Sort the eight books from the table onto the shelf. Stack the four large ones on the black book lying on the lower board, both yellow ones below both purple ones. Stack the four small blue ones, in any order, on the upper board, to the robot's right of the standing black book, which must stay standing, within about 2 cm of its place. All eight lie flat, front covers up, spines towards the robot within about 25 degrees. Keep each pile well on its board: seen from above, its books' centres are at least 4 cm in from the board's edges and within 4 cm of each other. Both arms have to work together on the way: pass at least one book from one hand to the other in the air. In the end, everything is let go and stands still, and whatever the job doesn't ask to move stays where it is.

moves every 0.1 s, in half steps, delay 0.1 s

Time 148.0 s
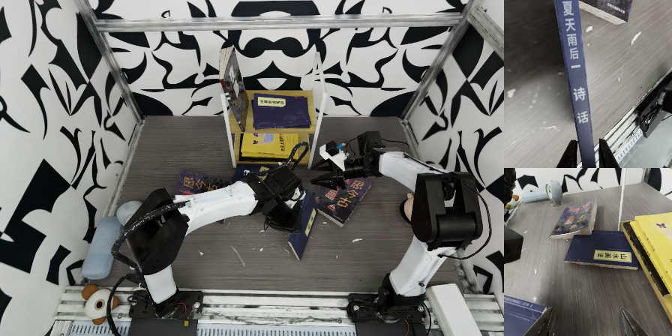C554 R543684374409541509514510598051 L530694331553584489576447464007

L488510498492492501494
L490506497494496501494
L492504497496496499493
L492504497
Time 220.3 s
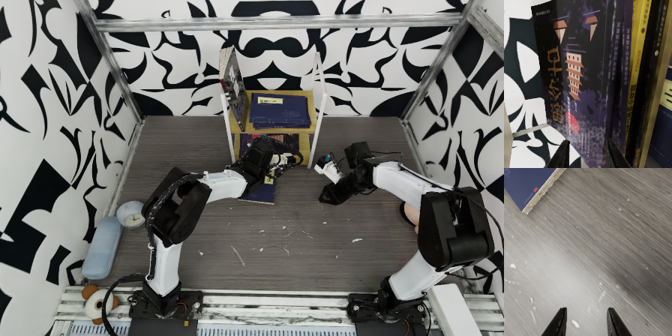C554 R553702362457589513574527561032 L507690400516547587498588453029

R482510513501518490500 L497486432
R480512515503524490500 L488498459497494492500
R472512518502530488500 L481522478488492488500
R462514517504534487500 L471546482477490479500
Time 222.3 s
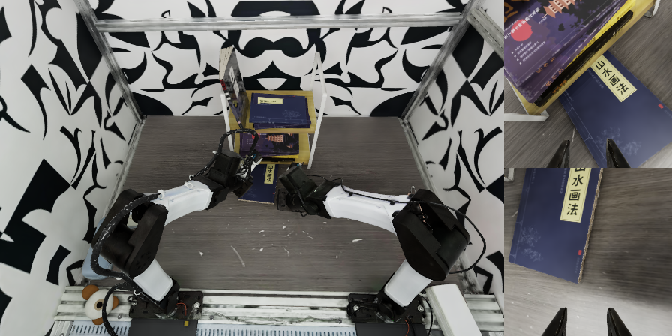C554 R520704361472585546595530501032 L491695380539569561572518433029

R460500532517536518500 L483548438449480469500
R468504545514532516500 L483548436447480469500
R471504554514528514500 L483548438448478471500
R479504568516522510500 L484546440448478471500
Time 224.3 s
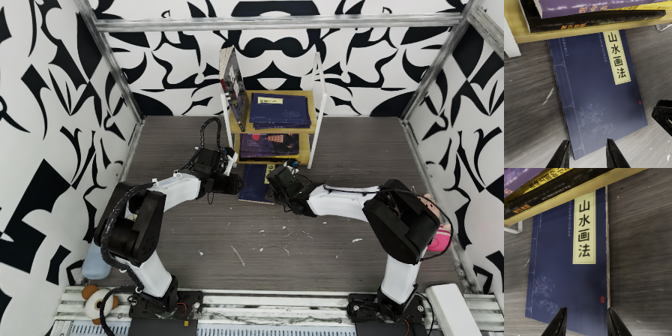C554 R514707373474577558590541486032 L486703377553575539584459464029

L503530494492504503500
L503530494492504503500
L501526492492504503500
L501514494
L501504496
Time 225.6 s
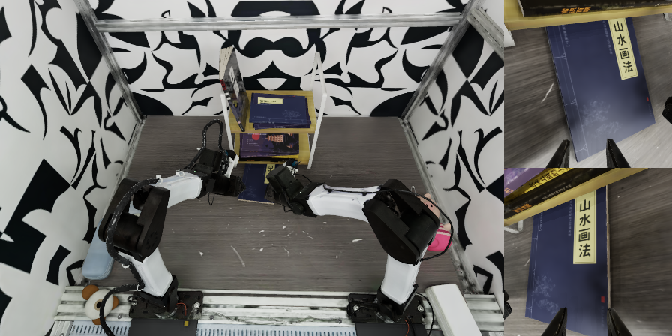C554 R514707373474577558590541487032 L486706376553577535584459464030

hold
R501514492498502500500 L499514496
R502528488 L497528492
R504538487 L495538493
R509544491 L493544493
R513542492 L495538497
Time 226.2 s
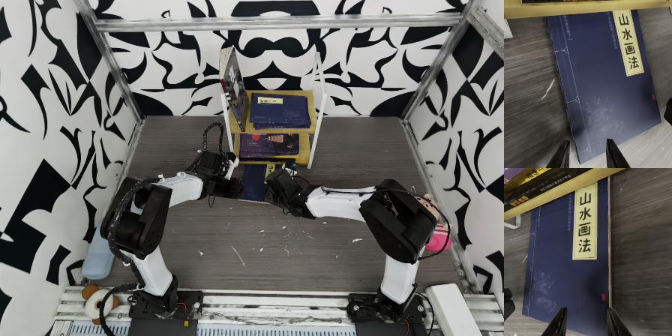C554 R513710371474578557591540487032 L486711375553578534584459465030

R511536494498504500500 L496530499
R509528493498504498500 L497524494502500500500
R507526491496504499500 L499522490498500502500
R501522490496502499500 L504520485
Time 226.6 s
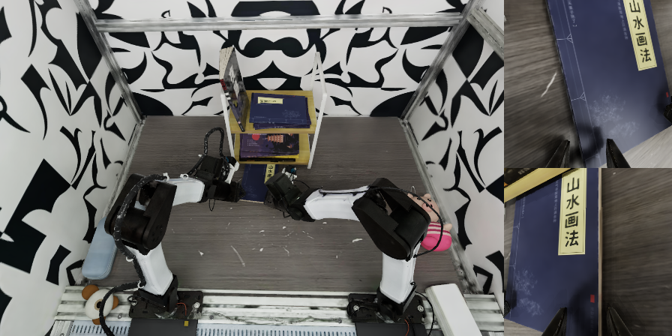C554 R513714371475579556591539487032 L486714375553578534584459464030

R495520491 L509522481494500503500
R489518491494502501500 L511522480492500501500
R486518490494500501500 L511522480492500501500
R488518489492500501500 L507522481492500501500
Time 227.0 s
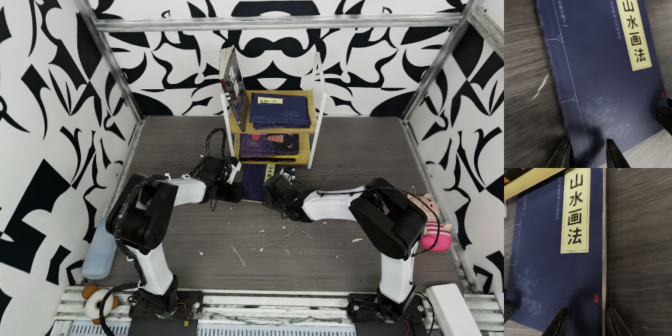C554 R512714371475578557591539487032 L487714375553577534583459463030

R486518488492498503500 L511522478492500499500
R484518486493496505500 L515522476490502497500
R478516485493496507500 L518520473490504497500
R473512483493494509500 L520518471491506495500
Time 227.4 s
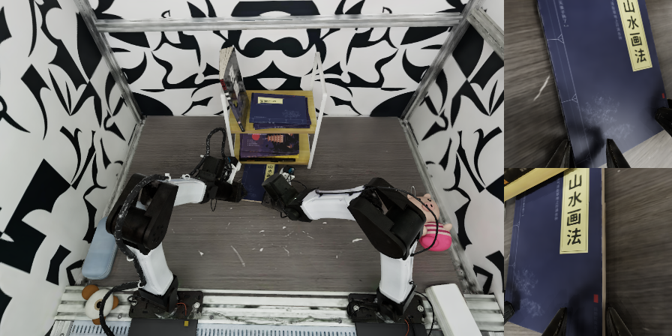C554 R512714371476578558591538486032 L487714375553577535584459463030

R473512483493494509500 L520518473491506495500
R475512483493494509500 L520518471491506495500
R475512483493494509500 L520518473491506495500
R475512483493494509500 L520518473491506495500
R475512483493494509500 L520518473491506495500
R475512483493494509500 L520518471491506495500
R475512483493494509500 L520518473491506495500
R475512483493494509500 L520518473491506495500
R470502490495494511500 L523506479493506493500
R467490494498494514500 L528496484497508490500
R472488488498490514500 L531492474497502490500
R475484481498486514500 L535490463497498492500
R486486470498476512500 L542490442497490492500
R494486458498468512500 L550490422497484490500
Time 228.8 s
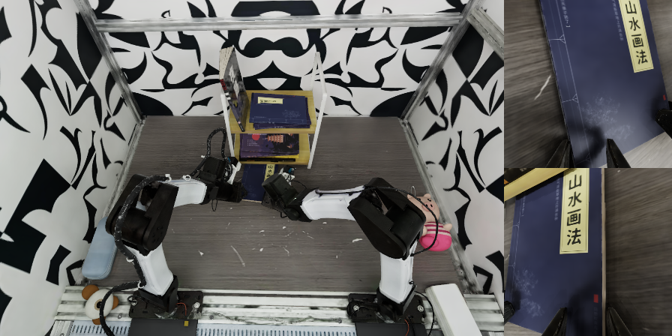C554 R512714371476578557592538488032 L488714373550578537586461467030

R502486453498462514500 L557490413496480488500
R500486454498458516500 L557490419496476486500
R496484456498456516500 L557490428498472486500
R492484455496454517500 L555488432498470484500
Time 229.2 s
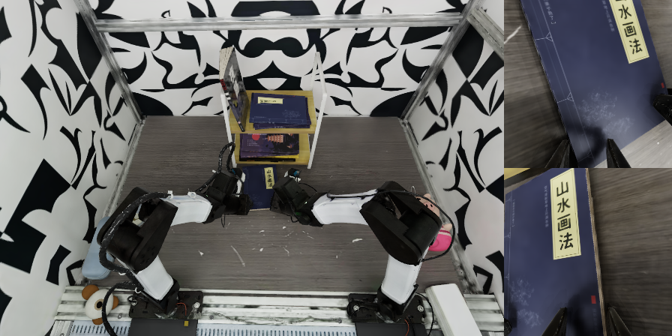C554 R519714366470579553593536499032 L493714361545579542589462476030

R489486453496454517500 L555488434498468484500
R489486449496454517500 L554488436498468484500
R489484447497452519500 L554488440498466484500
R488484445495450519500 L555488442498464484500
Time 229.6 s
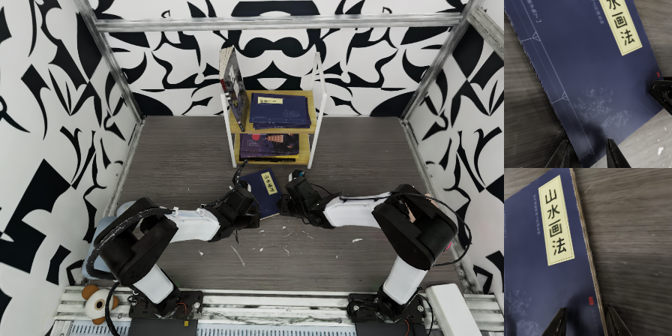C554 R523714363464579549593535511032 L500714351538579548592462489030

R486484445495450519500 L553488444498464484500
R486486443494450517500 L553488448500462484500
R488486441494450517500 L554488454498460484500
R492486441494452517500 L555488462500458484500
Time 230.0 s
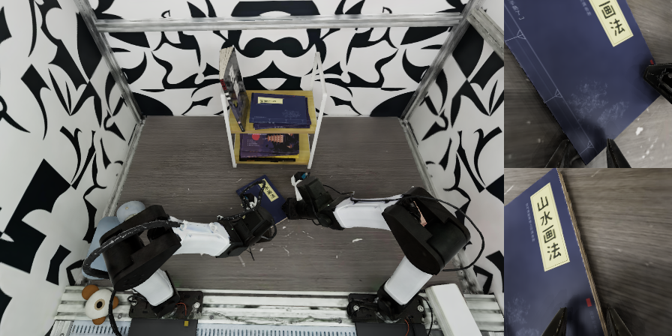C554 R527714359455579541589536528032 L508714340531578554592461503030

R487486447492460515500 L540488480500466484500
R483486448492464515500 L531488490500470486500
R481486450492468515500 L525488494500472486500
R486492458492476513500 L520494499503478490500
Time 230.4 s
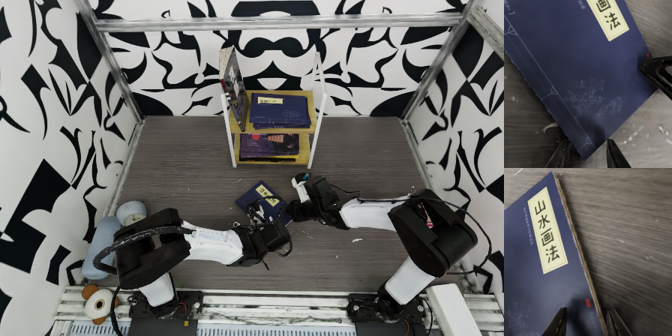C554 R528714358451579537586536536032 L511714336526579556591460514030

R489498465494482513500 L514500500505486491500
R494498475495488511500 L505500503505490493500
R500498482495492509500 L498500502503492494500
R502498486495494507500 L496500503503492495500
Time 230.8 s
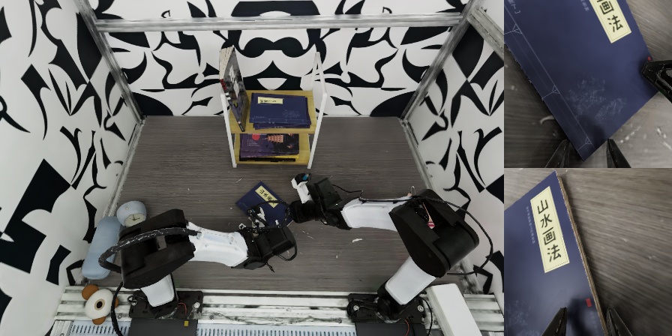C554 R528714358449578536584537539032 L512714336525578557590459517030

R504498487497496506500 L496500501504494497500
R507496491497496505500 L492498497504494497500
R511494494497496505500 L485496496504494497500
R516492496497496505500 L481494495504494497500
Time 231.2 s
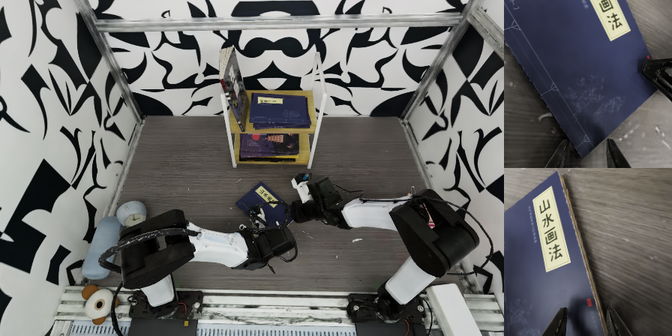C554 R528714357448578535584537540032 L513714335525578557589459517030

R516490498497498505500 L477492495504494499500
R512488498 L477492495504494499500
R506488497 L480492499504494499500
R506488497 L478494501504494501500
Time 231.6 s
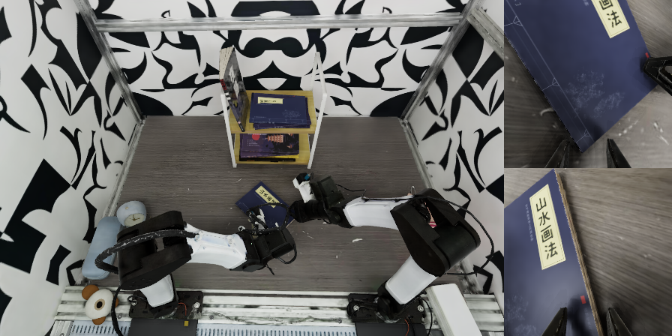C554 R529714358448578534583538540032 L512713334526578557589458517030

R506488497 L478496501504494501500
R506488497 L480496503504494501500
R506488497 L480496503504494501500
R504488497 L484496504504494501500
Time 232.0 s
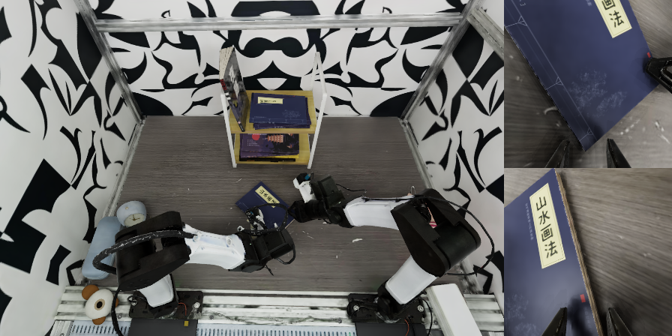C554 R530714357447578533583539540032 L511713334526578557589458517030

R502490498 L488496504504494501500
R500496498 L490498503
L494500503
R502504498
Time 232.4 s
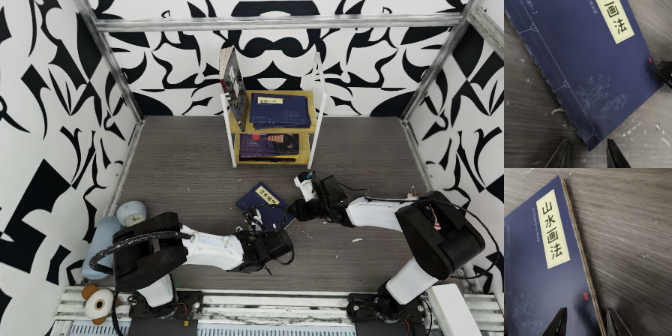C554 R530712357446577533582540541032 L510713334524577559589458519030

R502504498
R502504498
R502504498
R502504498
R502504498
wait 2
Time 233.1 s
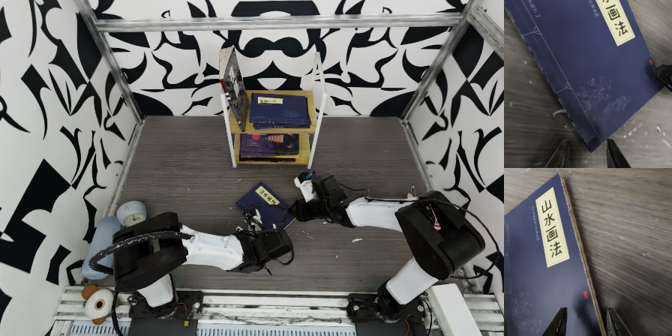C554 R530713357446578533582540540032 L510713334524577559589458519030

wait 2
R503482504 L497482496
R505464505 L495464495
R505444505 L495444495
R501428510 L502432498
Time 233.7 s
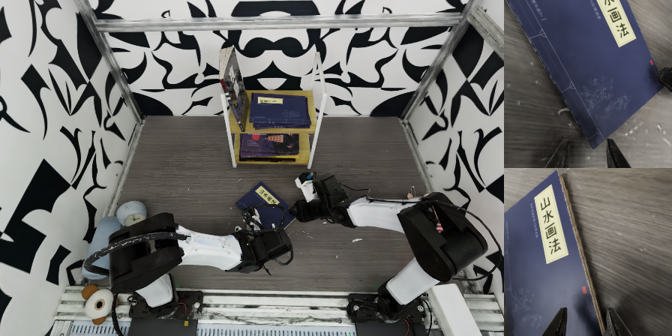C554 R531710356447578533583540539032 L508709333524577559589458519030

R493444507496504503500 L503454506496508503506
R490468499490508501500 L498480512491514509506
R486492488480516501500 L488506518486528518513
R482500484476522501500 L487512526483538521510
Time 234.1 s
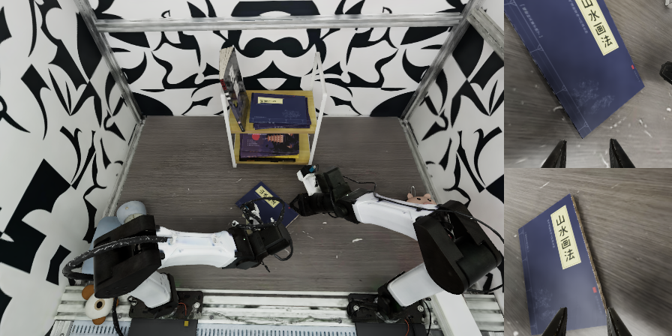C554 R531704357447578533584541536032 L507705335523579557591461517040

R474496485474528502500 L494508527480550517516
R474496489474532502500 L502504526480556515511
R477498491474536500500 L505500522481562511515
R478502489471538498500 L507500519483566506510
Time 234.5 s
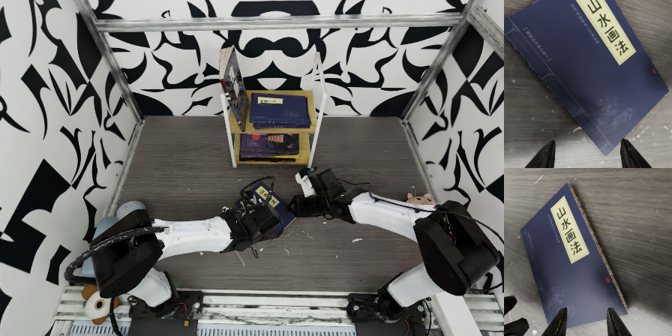C554 R527703354449581529586546522032 L503706341525586545596471503059

R480506487471540496500 L505500520485568506514
R482508486471542496500 L503498520486568504510
R484506486473542496500 L503494522488570504512
R484506484473542496500 L503492522490570501507
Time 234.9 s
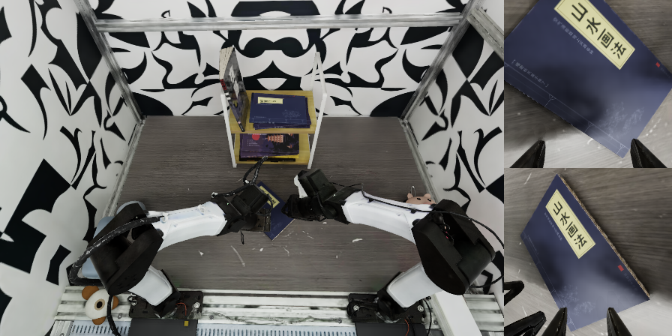C554 R523704351453585526588548501032 L500706346531590532595474480075

R482504484475544495500 L501492522490570501509
R484504484475544495500 L499492522490568501506
R484504484477544493504 L495490521490568501506
R486504484479546493500 L493490521490568503500
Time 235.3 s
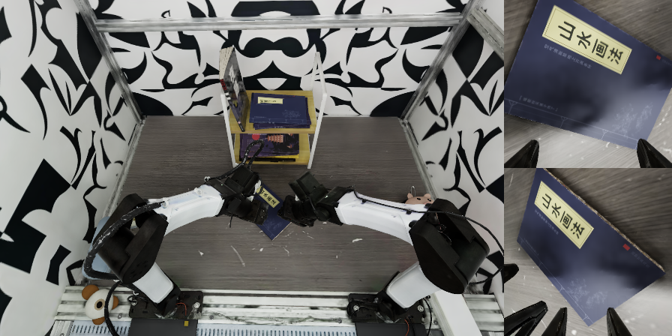C554 R520704347458588524586547480032 L497705352534592519587477456085

R487504482481546493500 L488490518488568504500
R489504481481546493500 L486492516486566502500
R491502481483548492500 L484492512482566500500
R490502483485546492500 L481492509482564500500
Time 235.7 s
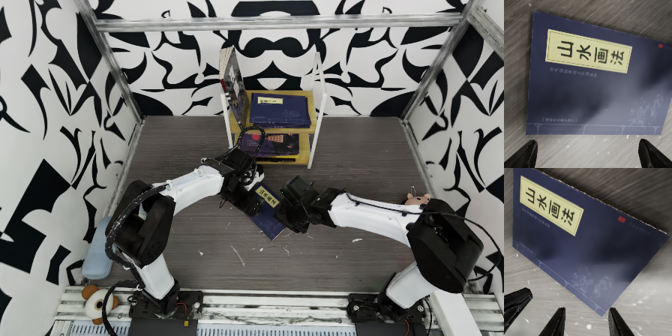C554 R517704343463590523581543460035 L493704358533594506573478435086

R494502489489536491500 L490494497484550498500
R499502492491532491500 L491494491483544494500
R501502494493530491500 L490494489483538492500
R499502492493528491500 L492492497484534490500
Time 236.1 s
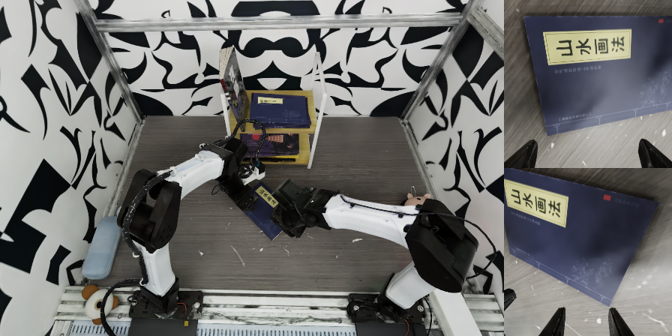C554 R516703340468592523574539445035 L490703361531595493557476421086

R497502494495524493500 L494492499486530490500
R497502496495522493500 L495492497486528490500
R499502496497522490500 L497492496484526488500
R497500494497520490500 L498492498484526486500
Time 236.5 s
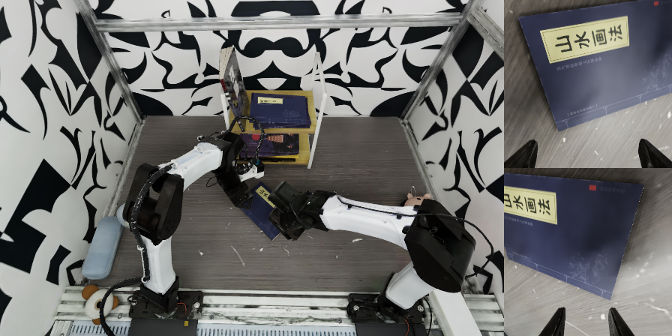C554 R515703339470593523570537439035 L488702362530595487548474416086

R497502494499518492500 L497492496486522486500
R502502498499514492500 L503494492488516488500
R504504501501510492500 L507494489490510489500
R505502503501508492500 L511496490490506489500
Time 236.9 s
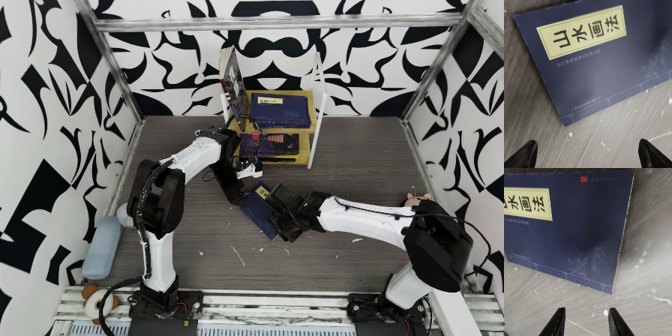C554 R514703338472593523566536434035 L486702362530594482541471414086

R503502504501506492500 L513496494492504489500
R503502504501504492500 L514496498492502489500
R503502504501502494500 L514496498492502489500
R504502501 L512498498493500491500
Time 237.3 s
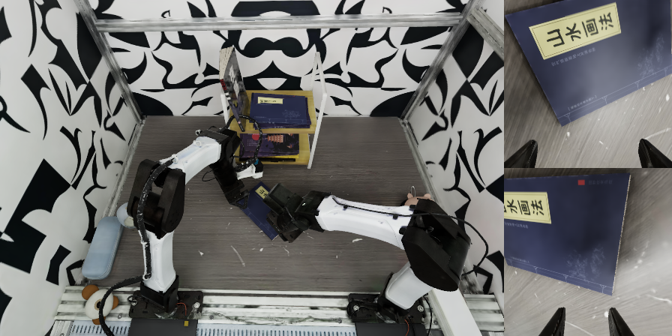C554 R514703338474594524566535433035 L486701362531593481539469413086

L508498497495500495500
L504498497
hold
hold
